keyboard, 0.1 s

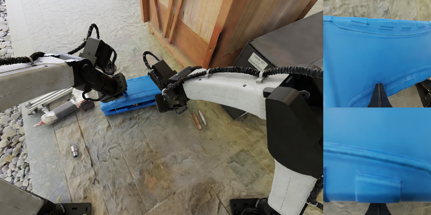R 29 535 320, -9 95 31, 96 0 29, 0. L -135 479 338, 33 89 31, 89 -40 20, 0. Camera 561, 1 86 50, 100 -1 0

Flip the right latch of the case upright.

R> w1
